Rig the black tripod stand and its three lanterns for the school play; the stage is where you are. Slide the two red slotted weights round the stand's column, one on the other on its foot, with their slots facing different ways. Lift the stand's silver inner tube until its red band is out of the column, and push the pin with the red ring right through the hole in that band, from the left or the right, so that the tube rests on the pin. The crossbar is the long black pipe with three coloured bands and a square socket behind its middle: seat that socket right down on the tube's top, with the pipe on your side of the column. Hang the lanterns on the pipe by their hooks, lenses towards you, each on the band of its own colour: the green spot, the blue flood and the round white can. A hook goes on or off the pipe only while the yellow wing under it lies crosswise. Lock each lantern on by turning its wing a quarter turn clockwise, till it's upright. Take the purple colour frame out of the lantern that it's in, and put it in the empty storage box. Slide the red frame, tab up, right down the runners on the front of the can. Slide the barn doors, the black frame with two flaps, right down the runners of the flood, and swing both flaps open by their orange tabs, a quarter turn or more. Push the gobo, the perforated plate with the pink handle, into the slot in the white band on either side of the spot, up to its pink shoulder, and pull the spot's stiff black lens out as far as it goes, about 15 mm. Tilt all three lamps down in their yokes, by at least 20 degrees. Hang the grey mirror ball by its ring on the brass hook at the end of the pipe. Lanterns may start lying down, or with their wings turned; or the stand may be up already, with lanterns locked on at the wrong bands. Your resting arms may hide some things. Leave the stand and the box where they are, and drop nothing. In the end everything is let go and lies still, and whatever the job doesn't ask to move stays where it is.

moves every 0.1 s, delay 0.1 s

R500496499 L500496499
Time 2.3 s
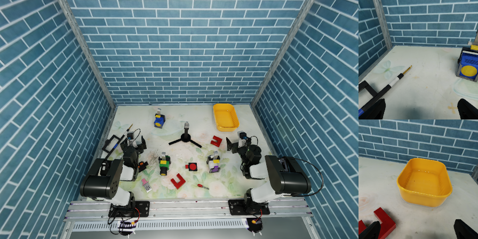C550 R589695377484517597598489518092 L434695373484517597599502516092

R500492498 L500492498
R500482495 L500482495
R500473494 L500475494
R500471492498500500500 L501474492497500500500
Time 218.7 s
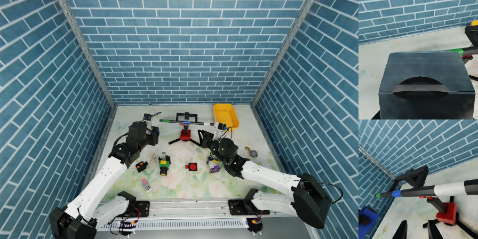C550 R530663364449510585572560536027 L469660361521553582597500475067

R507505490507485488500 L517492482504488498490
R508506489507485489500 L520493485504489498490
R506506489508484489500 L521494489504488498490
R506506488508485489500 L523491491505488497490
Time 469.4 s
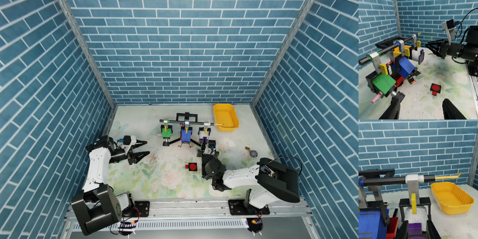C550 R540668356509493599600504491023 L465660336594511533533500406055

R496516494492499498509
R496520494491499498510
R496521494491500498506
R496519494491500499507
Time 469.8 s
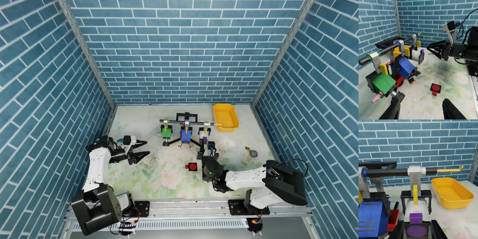C550 R540671354507499600600502493035 L465660336594511533533500406055

R496517494492501499500
R497511496494501500500
R498508497495501501500
R499504499497502501500
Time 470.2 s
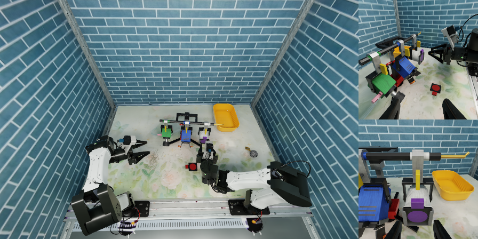C550 R539676352506507600600499494040 L465660336594511533533500406055

hold
R499498501
R499497501
R499496501
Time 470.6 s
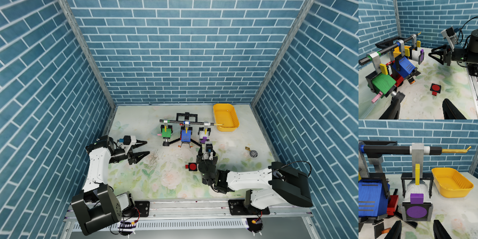C550 R539678351506509599600498494040 L465660336594511533533500406055

R499496501501501503500
R499495501501501503500
R499495501501501503500
R499496501
R499496501
R499496501
R499496501
R499496501
R500496510500502502500
R500497519500502502500
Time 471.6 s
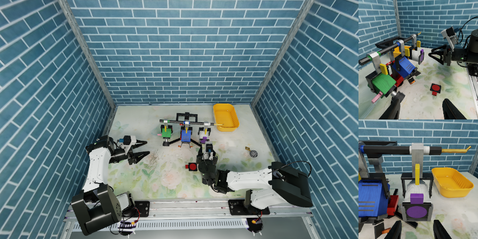C550 R539678351506509599600498494040 L465660336594511533533500406055

R500498523
R499503523
R496505515
R494503509499497499500
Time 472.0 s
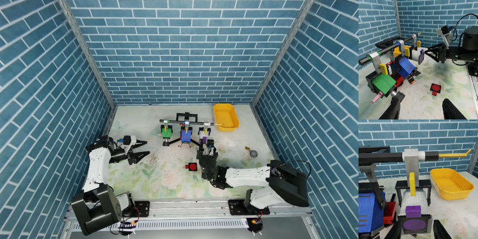C550 R540677357509509599600502490040 L465660336594511533533500406055

R493502505
R495501504
R496502504
R496502503
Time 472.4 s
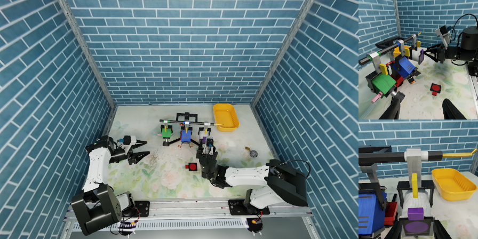C550 R540677358508509599600502492040 L465660336594511533533500406055

R497502503
R497502503
R497502503
R497502503
R497502503
R497502503
R498502503
R499502502
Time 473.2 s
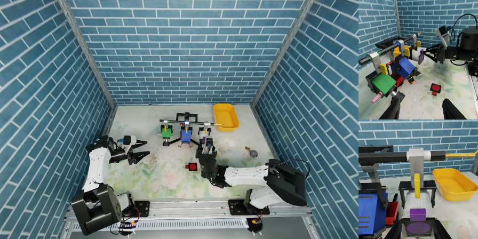C550 R539677358507509599600502493040 L465660336594511533533500406055

hold
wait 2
R500501504
R501501506
R501501508
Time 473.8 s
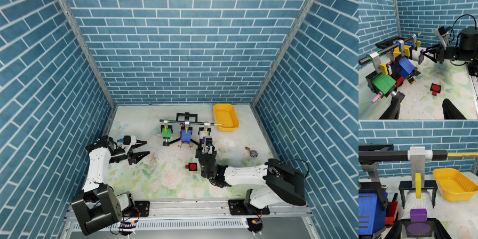C550 R539678359507510599600501493040 L465660336594511533533500406055

R500500508
R499500509
R499500507
R499500504
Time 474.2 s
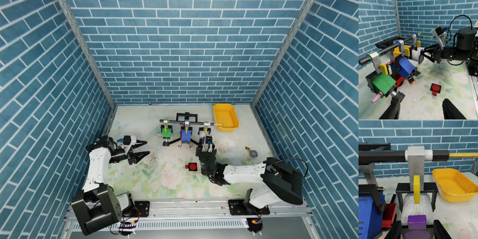C550 R540678362508510599600501492040 L465660336594511533533500406055

R498499502
R498499501
hold
hold
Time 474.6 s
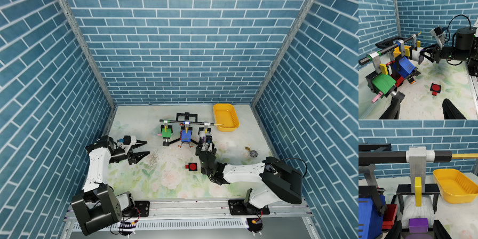C550 R539678362507510599600501493040 L465660336594511533533500406055

hold
R500500500501500500495
R500500500501500500495
R500500500500500500495
R501500499500500500495
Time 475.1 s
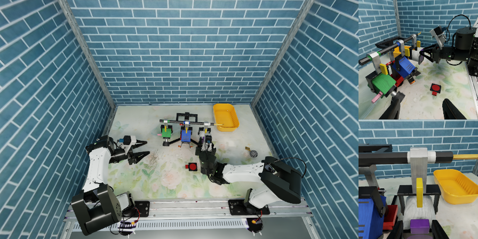C550 R539678363507509599600501493036 L465660336594511533533500406055

R501501499500500499495
R501501499500500499495
R501501499500500500495
R501501499500500500495
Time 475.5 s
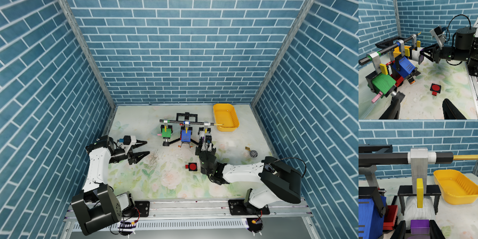C550 R539678363507509599600501493029 L465660336594511533533500406055

R501501499500501500495
R501501499500501500495
R501501499499500500495
R501501499499500500495
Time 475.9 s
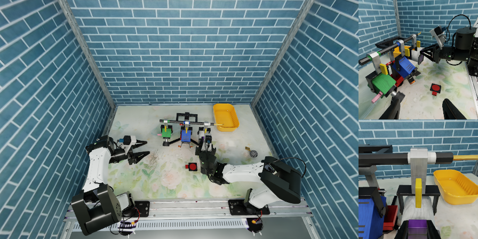C550 R539678363507509599600501493023 L465660336594511533533500406055

R501501499500500500495
R501501499500500499495
R501501499500500500509
R501501499
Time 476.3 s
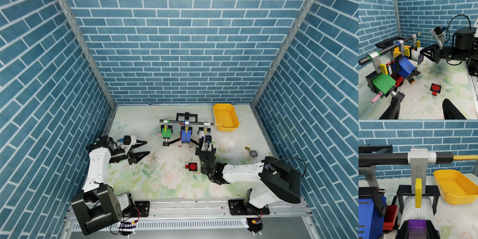C550 R539678363507509599600501493022 L465660336594511533533500406055

R501501499
R501501499
R501501499
R501501499
R501501499
R501501499
R502501499
R501501499
R501502499
R501501499
R501502499
R501502499
R501498499
R501495498
R501492498
R501488497
R502485498
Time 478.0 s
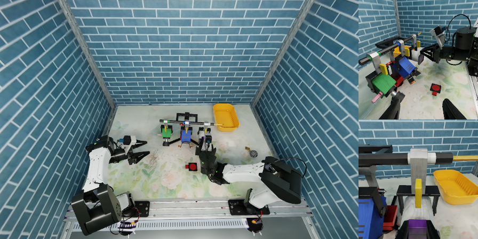C550 R539677363507509599600500493022 L465660336594511533533500406055

R501483498
R500482498
R500482498
R500486498
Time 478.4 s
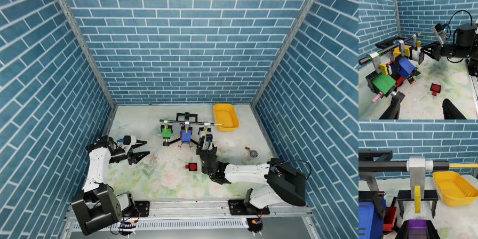C550 R540674362507509599600500493022 L465660336594511533533500406055

R500490498
R499493498
R499493498
R500493499
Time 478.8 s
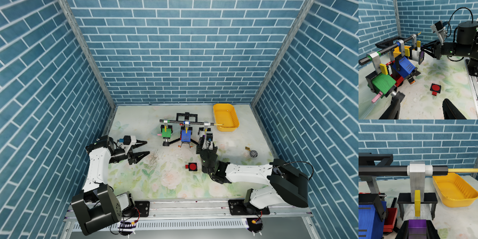C550 R539673362507509599600499493022 L465660336594511533533500406055

R500494499
R500493499
R500494499
R500493499
R500493499
R500493499
R500493499
R500493499
R500494499
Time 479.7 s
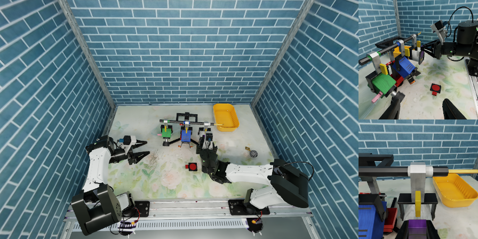C550 R539672362507509599600499493022 L465660336594511533533500406055

R500496499
R500496499
R500497499
R500497499
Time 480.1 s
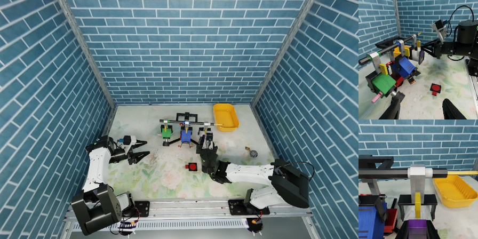C550 R539672362507509599600500493022 L465660336594511533533500406055

R500497499
R500497499
R500498499
R500498499
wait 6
R500492500
R500486500
R500480499
R500479498
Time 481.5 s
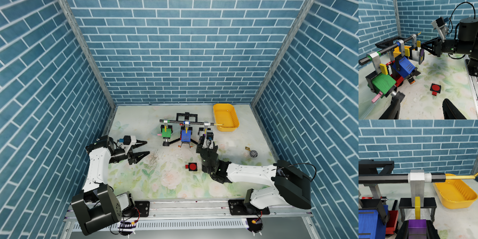C550 R539668362507508599600502493022 L465660336594511533533500406055

R500485498
R501490499498500496500
R501498499497500496500
R501503500497500496500
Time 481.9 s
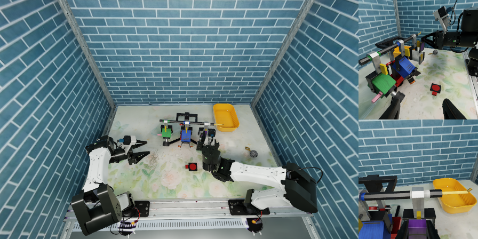C550 R539661361507507599600504493022 L465660336594511533533500406055

R500506500498500497500
R500506500499500497500
R500505500
R500505500
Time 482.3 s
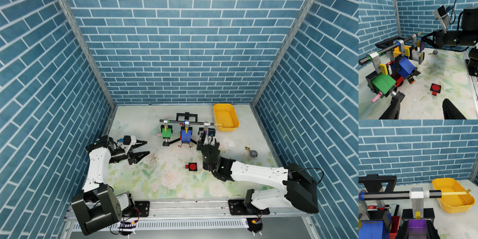C550 R539661361507508599600502492022 L465660336594511533533500406055

R500505500
R500505500
R500505500
R500505500
R500505500
R500505500
R500505500
R500505500
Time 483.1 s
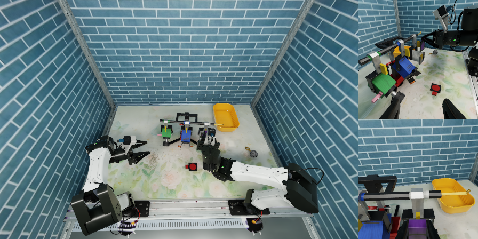C550 R539661361507508599600502492022 L465660336594511533533500406055

R499504500
R499504500
R499504500
R499504492499500499505
R498505484
R506506477497501500500
